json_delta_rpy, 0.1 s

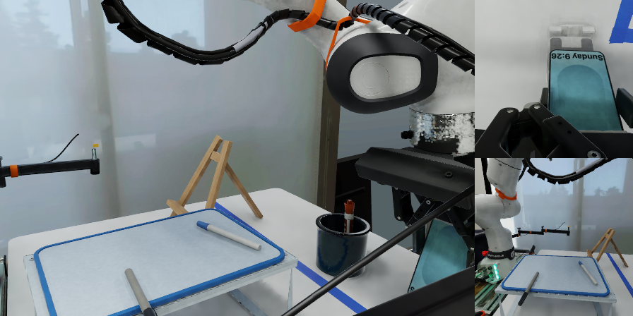R 633 -329 141, 20 2 -98, -8 100 0, 70. Camera 156 -612 404, 46 85 -25, 88 -48 0

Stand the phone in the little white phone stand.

{"arm": {"position": {"x": 0.4, "y": -0.6, "z": -1.2}, "grip": 0.35}}
